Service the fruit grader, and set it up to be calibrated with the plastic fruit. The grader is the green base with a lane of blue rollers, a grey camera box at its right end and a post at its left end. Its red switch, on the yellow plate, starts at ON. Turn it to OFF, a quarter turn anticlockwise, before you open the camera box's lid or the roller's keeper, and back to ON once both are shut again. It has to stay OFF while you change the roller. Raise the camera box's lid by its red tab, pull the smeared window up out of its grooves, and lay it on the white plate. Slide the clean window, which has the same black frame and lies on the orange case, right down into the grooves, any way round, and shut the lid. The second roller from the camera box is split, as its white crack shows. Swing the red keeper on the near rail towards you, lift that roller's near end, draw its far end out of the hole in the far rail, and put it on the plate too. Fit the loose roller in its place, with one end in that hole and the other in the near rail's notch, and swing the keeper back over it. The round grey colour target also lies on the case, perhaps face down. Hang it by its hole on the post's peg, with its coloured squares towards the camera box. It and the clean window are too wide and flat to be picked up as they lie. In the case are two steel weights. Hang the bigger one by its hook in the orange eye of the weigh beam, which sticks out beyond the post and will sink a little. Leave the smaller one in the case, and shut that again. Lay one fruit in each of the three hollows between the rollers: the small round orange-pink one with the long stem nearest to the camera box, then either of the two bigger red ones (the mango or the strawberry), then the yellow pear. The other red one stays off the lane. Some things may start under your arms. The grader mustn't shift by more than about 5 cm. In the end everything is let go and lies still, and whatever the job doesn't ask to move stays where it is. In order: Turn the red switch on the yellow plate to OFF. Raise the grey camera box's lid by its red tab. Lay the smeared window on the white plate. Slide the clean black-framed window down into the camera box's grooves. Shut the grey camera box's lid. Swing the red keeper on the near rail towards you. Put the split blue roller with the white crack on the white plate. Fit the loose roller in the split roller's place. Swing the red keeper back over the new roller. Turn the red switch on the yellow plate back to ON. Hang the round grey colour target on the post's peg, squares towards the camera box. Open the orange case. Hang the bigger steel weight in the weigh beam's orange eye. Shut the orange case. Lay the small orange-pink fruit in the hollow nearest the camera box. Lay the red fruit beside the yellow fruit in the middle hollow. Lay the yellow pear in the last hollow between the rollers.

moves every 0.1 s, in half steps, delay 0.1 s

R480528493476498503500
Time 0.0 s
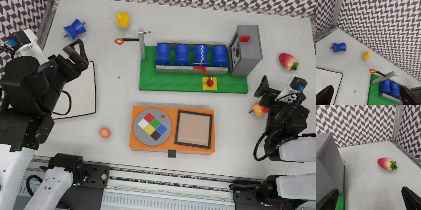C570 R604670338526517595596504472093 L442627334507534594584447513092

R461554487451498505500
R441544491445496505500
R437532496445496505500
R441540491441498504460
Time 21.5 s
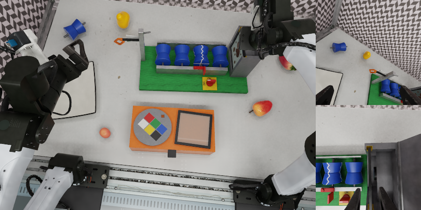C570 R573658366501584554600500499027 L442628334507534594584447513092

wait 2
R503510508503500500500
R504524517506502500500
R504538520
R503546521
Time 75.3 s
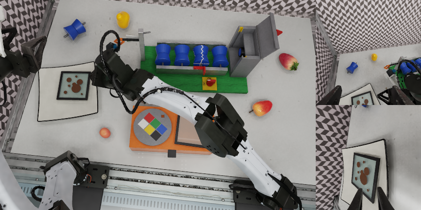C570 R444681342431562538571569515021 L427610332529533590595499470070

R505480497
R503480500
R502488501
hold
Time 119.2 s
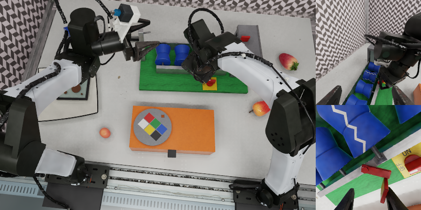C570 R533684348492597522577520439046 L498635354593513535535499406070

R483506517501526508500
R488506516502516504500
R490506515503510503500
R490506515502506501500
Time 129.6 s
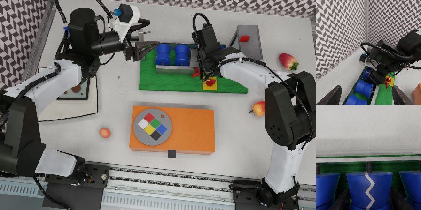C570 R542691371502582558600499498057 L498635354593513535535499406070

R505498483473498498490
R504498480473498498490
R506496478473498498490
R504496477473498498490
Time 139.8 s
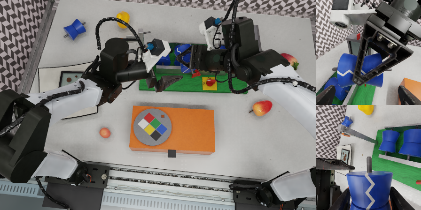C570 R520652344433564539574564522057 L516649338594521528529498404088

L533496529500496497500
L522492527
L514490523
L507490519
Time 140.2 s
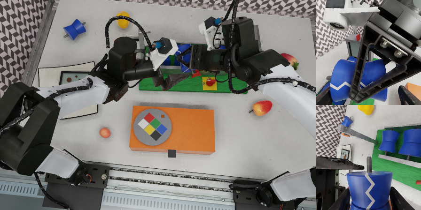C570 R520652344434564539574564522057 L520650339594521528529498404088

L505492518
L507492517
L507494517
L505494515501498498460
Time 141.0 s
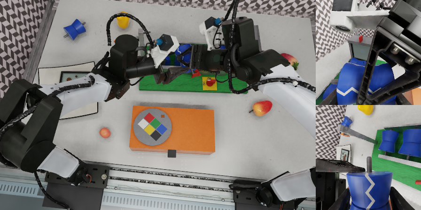C570 R520652344434564539574564522057 L521649342593521529530498405064

L500496500501500498460
L500496500
L500496500
L500496500
L498496499
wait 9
R498500499500498500516
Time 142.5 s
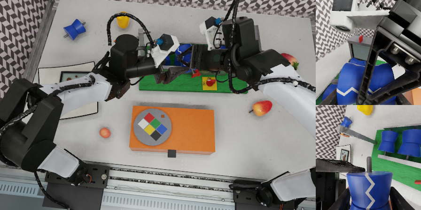C570 R520652344434564539574563521057 L521649342593520529530498405064

R498500499500498500516
R498500499500500500515
hold
hold
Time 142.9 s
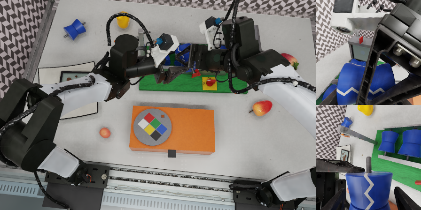C570 R520652345434564539574564522071 L521649342594519529530498405064

hold
R516490503497500497500
R531478504495498496500
R540464509
R546456511
R543456511497500497500 L477500490500502503490
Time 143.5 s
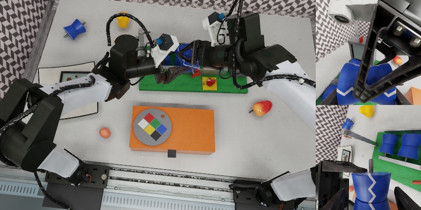C570 R523648346433563539574563523071 L521649342594520530531498405064

R542458510496500499500 L452498482497502503490
R529476504 L432500475493502505490
R518492497494498498500 L422500474492500506490
R508510491491498498500 L417514470482494511490
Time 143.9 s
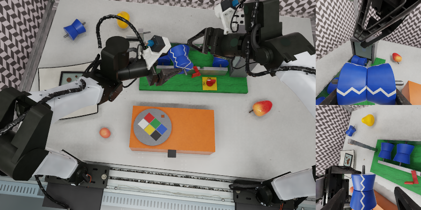C570 R528640349433562542574563524071 L514648340593521532533498406064

R505512491491498498500 L414532465473488516490
R505510494494500498500 L401540458462478522490
R507510495494500498500 L389544456455468527490
R505508497 L379546456451460529490
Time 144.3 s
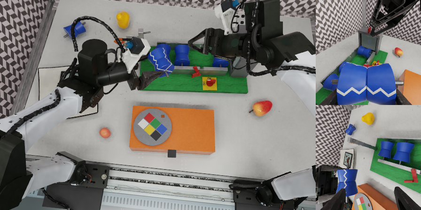C570 R528640349433563540574563523071 L499647336588528539542493410064

R504506498 L374554456447456530490
R504504501 L371566456443454532490
L372568455438454534490
L372556455441454534490
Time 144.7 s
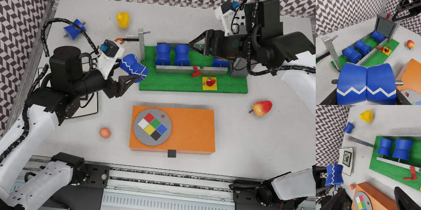C570 R529641348434564539574563522071 L479649330572546552564484425064

L374538456445454532490
L372530455450454530490
L373530450450454530490
L373532448448454529490
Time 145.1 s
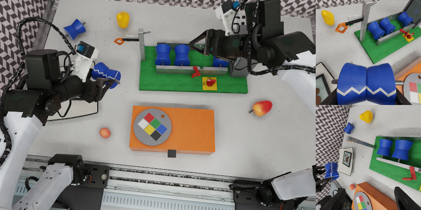C570 R529641348434564539574563522071 L458653326549567556584482449064

L374530446448454529490
L375528452449454527490
L377528456449454525490
L390540462455460521490
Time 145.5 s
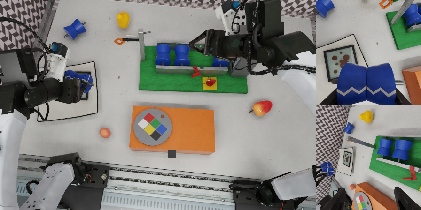C570 R529641348434564539574563522071 L438655322523582553597488477064

L403548465459466517490
L434566472465476512490
L457578476471484506490
L482590479475494502490
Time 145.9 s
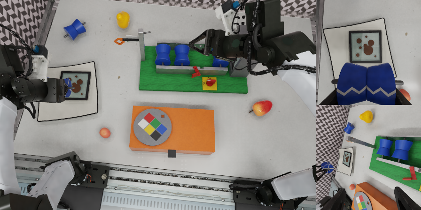C570 R529641348434564539574563522071 L423660319506590543600496496064

L494596479477496499490
L498580487483498498490
L498564493489500498490
L497556492490498496490
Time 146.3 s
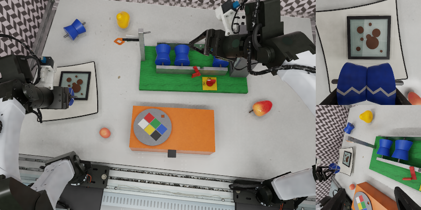C570 R529641348434564539574563522071 L422673317504593537600496498064

L499558486487498497490
L502546483486498495490
L502532483486498495490
L500520484488498495490
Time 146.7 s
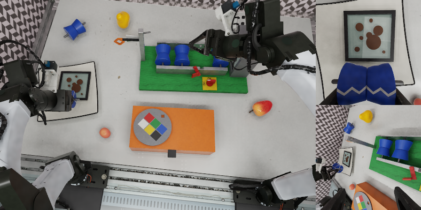C570 R529641348434564539574563522071 L422678317504593536600497498064

L502520483488498495490
L503520481486498495490
L506522478486500495490
L504520480486500495490
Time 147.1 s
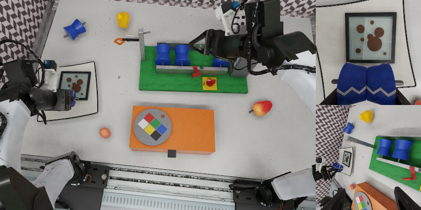C570 R529641348434564539574563522071 L422678318504593537600497498064

L504514480488500495490
L503508484491500498490
L504504490
L504502495
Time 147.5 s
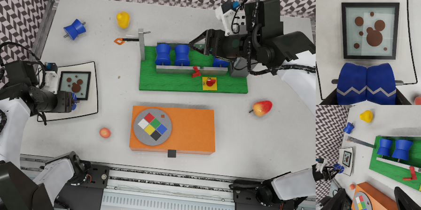C570 R529641348434564539574563522071 L422680316505595532600495499064

hold
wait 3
L500506506
L502512513503500500490
L504518514
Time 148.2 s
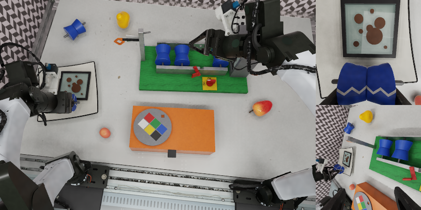C570 R529641348434564539574563522071 L422681315505595531600495499064

L503520518
L503520518
L503520518504500501490
L502512515
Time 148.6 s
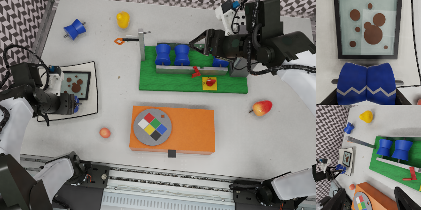C570 R529641348434564539574563522071 L423685315506595530600495498064

L501504514
L499498513506496500490
L498498511506496500490
L499498510
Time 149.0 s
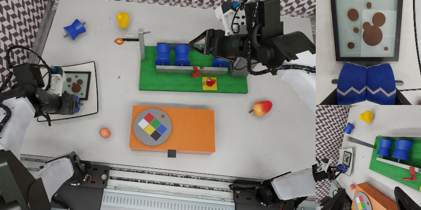C570 R529641348434564539574563522071 L423686316506595530600495498064

L501498508
L500498506503500500521
L500500503500500500521
L500500500500500500519
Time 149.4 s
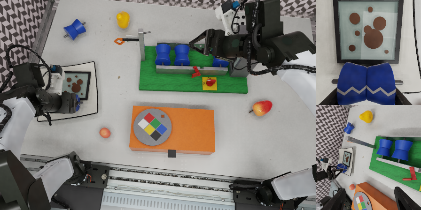C570 R529641348434564539574563522071 L423686317505595532600495499074

hold
L503502497
L502502494
L501502496
L501502496
L501502496
L501502496
L501502496
L501502496
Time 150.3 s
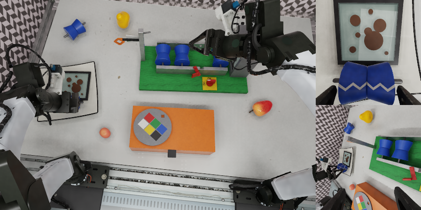C570 R529641348434564539574563522071 L423686317505595532600495499084

hold
hold
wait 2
L502476491496500499500
L505452486493498496500
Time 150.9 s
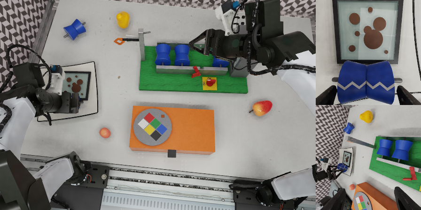C570 R529641348434564539574563522071 L423686317505595531600495499084

L496420505500492500500
L486396525512484505500
L490412557515474508500
L494436580515464508500
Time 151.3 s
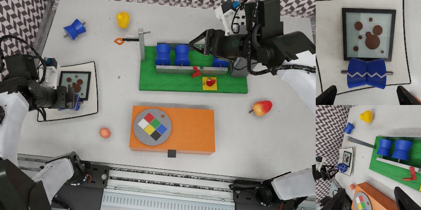C570 R529641348434564539574563522071 L422675319504595532600495502084

L500464606513456506500
L496478624513448506500
L489478640519444509500
L486472647524440513500
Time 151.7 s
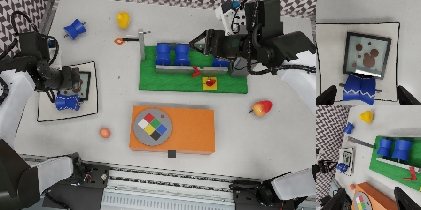C570 R529641348434564539574563522071 L425672333497594533599497517084

L484468648526438512500
L484468646527438515500
L484470643525438514500
L484472637524440515500
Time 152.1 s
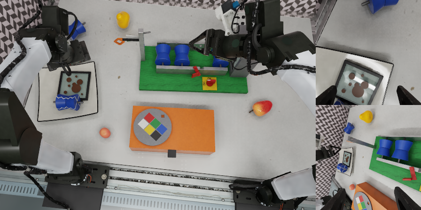C570 R529641348434564539574563522071 L427672354484592536592500540084

L487470640525442514500
L488472635524446513500
L488482620522454511500
L487492600518462510500
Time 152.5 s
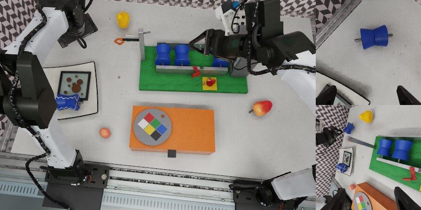C570 R529641348434564539574563522071 L428670379471587540580499560084

L476516561511472509500
L468530536508480509500
L466544515503486508500
L465548512503490508500
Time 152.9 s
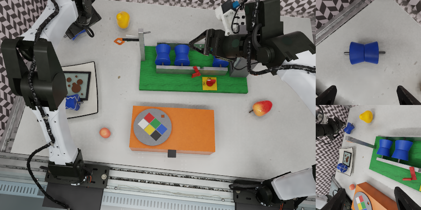C570 R529641348434564539574563522071 L428674389466585540573498568084

L470536511502492507500
L471522509502492507500
L475504507505494507500
L478496507506494508500
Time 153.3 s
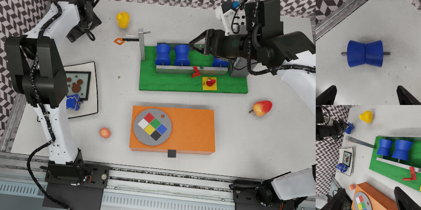C570 R529641348434564539574563522071 L427680389465585539572499569084

L479496506505494507500
L479494506505494507500
L480496504503494505500
L486496504503496505500
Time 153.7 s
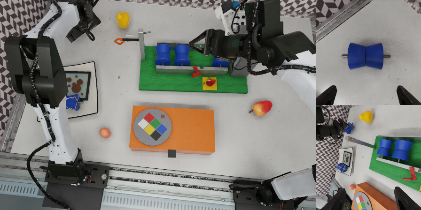C570 R529641348434564539574563522071 L425680390463584540572499570084

L493498502
hold
hold
L503504497
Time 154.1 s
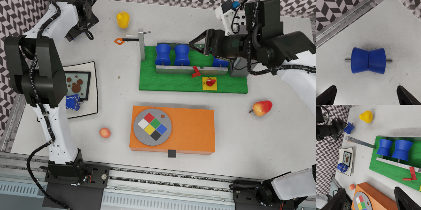C570 R529641348434564539574563522071 L424679390461583540571499571084

L503504497
L503504497
hold
hold
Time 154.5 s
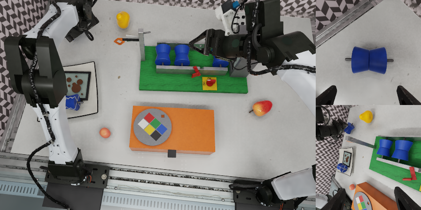C570 R529641348434564539574563522071 L424680390461583540571499571084

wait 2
L494506513501504498500
L485514527501506498500
L478528531501506498500
L474540536
L480536535503506497500
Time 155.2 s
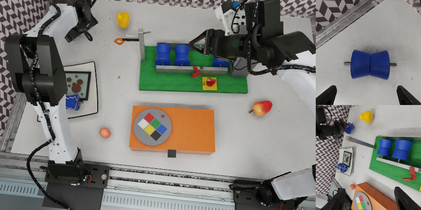C570 R529641348434564539574563522071 L421683391460583539570501571084

L486526538504506495500
L490516536505506497500
L491512535505506497500
L495506527505506497500
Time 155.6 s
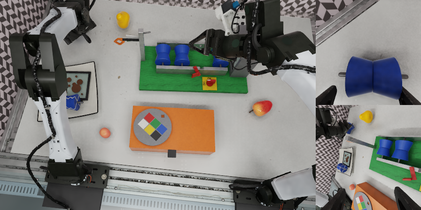C570 R529641348434564539574563522071 L418690394460583538571502571084

L499500523504504495500
L501492520504504495500
L503490518504504495500
L502492515504504495500
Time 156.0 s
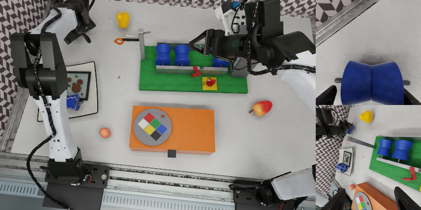C570 R529641348434564539574563522071 L417691395459583539571501571084

L502494513502504494500
L502496510501504496460
L502498507501504498460
L502502501498502499460
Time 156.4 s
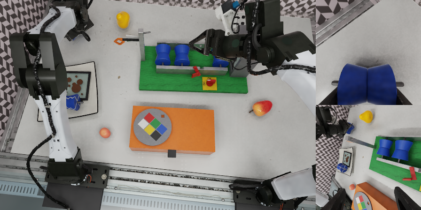C570 R529641348434564539574563522071 L417690397461583540571499570065

L500502500500502500460
L500502500500500500460
L500502500500500500460
hold
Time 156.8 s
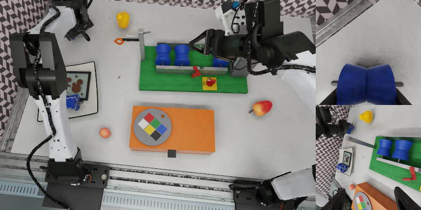C570 R529641348434564539574563522071 L417690397462583540572499569064

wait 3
L503474497498500499490
L502448494498502499490
L513416503504510498490
L521384513516516500490
L536364489525530498490
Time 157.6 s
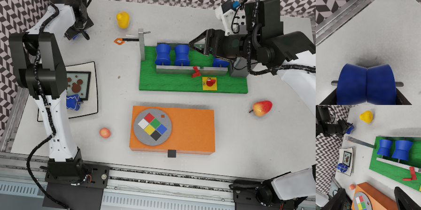C570 R529641348434564539574563522071 L418689396465585539574500567064

L550342464534542498490
L563334428541556496490
L574334424548564494490
L580350421551570494490
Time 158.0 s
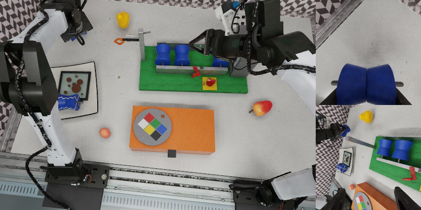C570 R529641348434564539574563522071 L424677385477584549585493552064

L581364422552572492490
L584372422552574492490
L588372420553576491490
L588366420556576491490
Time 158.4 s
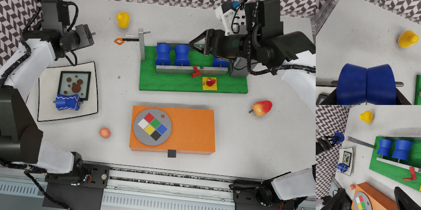C570 R529641348434564539574563522071 L435664367502577564596481519064

L588366418559576490490
L598374421559578490490
L607382423559578490490
L617398433559578490490
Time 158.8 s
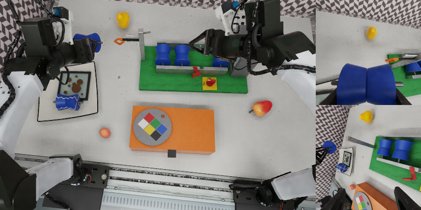C570 R529641348434564539574563522071 L446650353530562572595475483064

L623410438559576490490
L631424450559574490490
L639432457559572490490
L641442466557568489490
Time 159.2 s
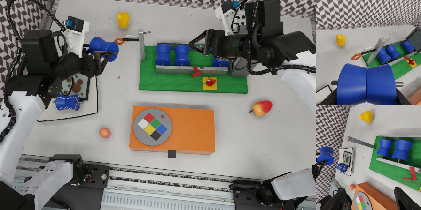C570 R529641348434564539574563522071 L462645344556548567582476449064

L638446472559564488490
L638456479557562486490
L635466485553558485490
L632472485550556485490
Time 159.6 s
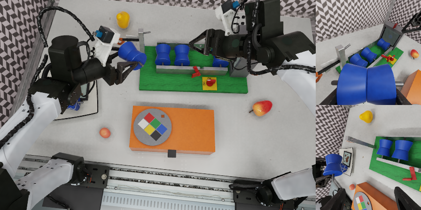C570 R529641348434564539574563522071 L483647341577536553561481423064

L629470486549554484490
L618468489546548484490
L609466491540542485490
L589450498537530485490
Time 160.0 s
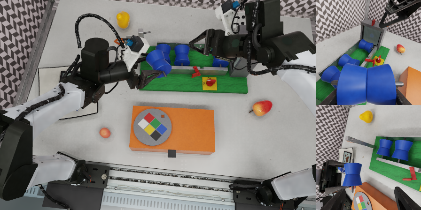C570 R529641348434564539574563522071 L502655339588531534540486410064

L576432508537522482490
L567424511534514482490
L563428513530510484490
L563436513526508486490
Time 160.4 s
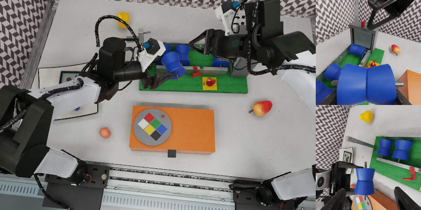C570 R529641348434564539574563522071 L512656340592528527531490405064

L562442514522504487490
L545442513522502487490
L528440511519500487490
L515438508519500487490
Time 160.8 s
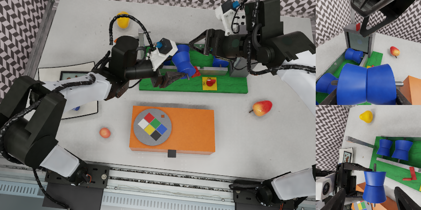C570 R529641348434564539574563522071 L519657340593528525528492404064

L512438508520500486490
L512438508517500486490
L513440506517500486490
L512444505516500488490
